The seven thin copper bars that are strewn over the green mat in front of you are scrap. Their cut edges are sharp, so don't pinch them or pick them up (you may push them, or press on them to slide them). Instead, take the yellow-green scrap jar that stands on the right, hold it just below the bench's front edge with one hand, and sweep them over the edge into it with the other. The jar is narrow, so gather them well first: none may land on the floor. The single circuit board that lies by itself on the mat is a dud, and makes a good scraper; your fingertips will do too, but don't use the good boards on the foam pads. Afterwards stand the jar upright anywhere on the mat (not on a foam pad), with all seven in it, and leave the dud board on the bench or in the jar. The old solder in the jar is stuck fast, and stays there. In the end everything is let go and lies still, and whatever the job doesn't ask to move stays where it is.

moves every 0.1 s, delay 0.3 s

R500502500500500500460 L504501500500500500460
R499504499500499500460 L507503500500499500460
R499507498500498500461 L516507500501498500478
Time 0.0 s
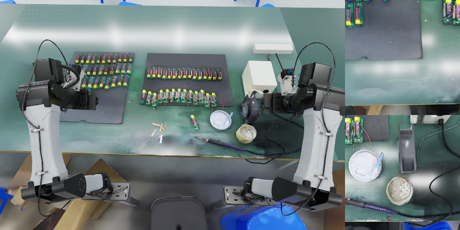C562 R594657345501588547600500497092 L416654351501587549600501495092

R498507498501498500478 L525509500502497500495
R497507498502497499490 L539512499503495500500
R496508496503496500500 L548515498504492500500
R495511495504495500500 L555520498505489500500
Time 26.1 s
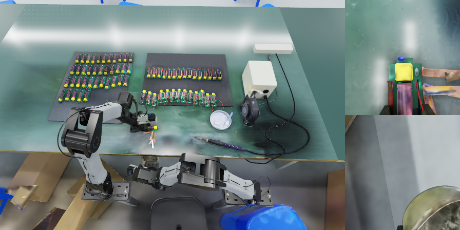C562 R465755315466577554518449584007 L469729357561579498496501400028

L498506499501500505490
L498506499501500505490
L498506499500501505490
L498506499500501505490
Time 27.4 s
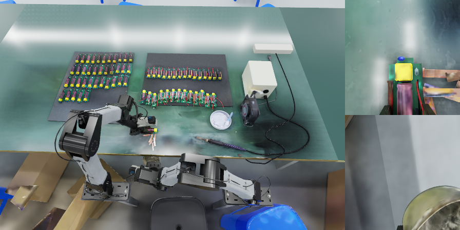C562 R467757314467578554517448584007 L469729353561579499496502400028

R496495499 L496507484499500505490
R497495499 L496508483499500505490
R497495500 L496508483499500505490
R497495500 L497508482499500505490
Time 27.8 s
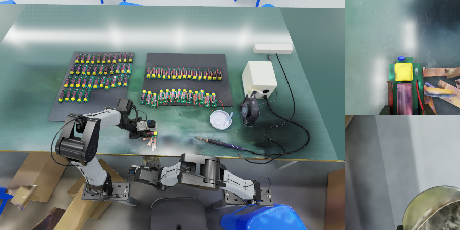C562 R467757314467577554517449584007 L469729348561579499495502400028

R498495500 L496508482499500505490
R498495500 L496508482499500505490
R498496500 L496508483499499505490
R498496500 L496508483498499505490
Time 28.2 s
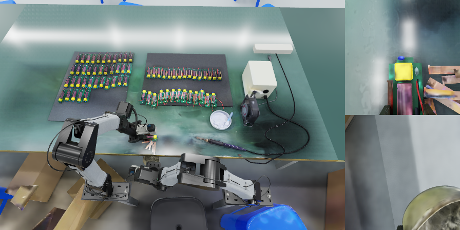C562 R467757314467577554517449584007 L469729343561580499495502400028

R498496500 L496508483498499505490
R499497500 L496508483498500505490
L495508482498500505490
L495508482499500505490
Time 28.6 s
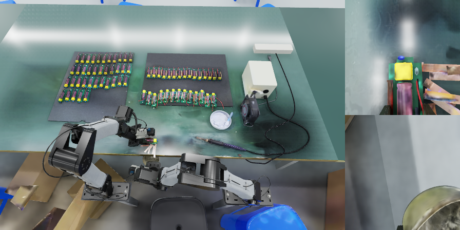C562 R467756314467577554517449584007 L469729338561580499495502400028

L495508482499499505490
L495508482499499505490
L495508482498499505490
L495508482498500505490
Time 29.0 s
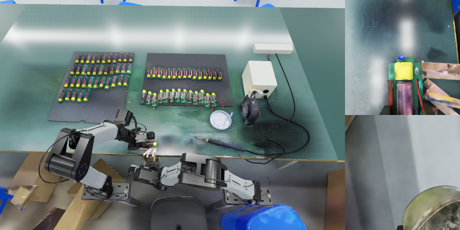C562 R466755314466577554518449584007 L468729334561580499495502400028

L495508483498500505490
L495508483499499505490
L495508480498500505490
L495508478498501505490
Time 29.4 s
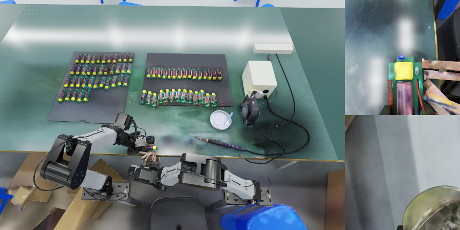C562 R466755314466577554518449584007 L468729329560580499495502400028

R501499505 L496508477497501504490
R502499507 L496509479496502504490
R502499509501503500493 L497509481495502503490
R503499510501503500493 L498506488495503503490
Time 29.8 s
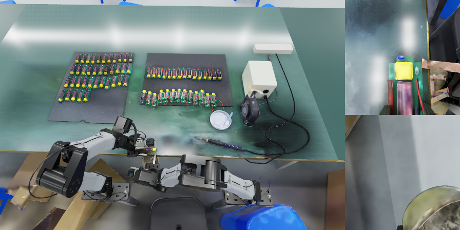C562 R466756312465578552516450585007 L468728327560580502498505400028

R503499510501503500493 L498504493495503503490
R503499510502503500493 L499499500495503503490
R503498511502504500493 L499495506496503502490
R503499511502504500493 L498485513498503501490
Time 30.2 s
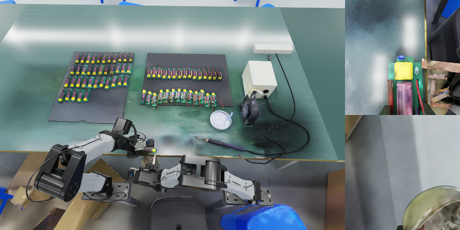C562 R465756311464578552515450585007 L468728326559581503499505400028

R503498511502503500493 L497476519
R503498510502503500493 L497475531502503499490
R502499508502503500493 L497478541504503497490
L495483555505502497490
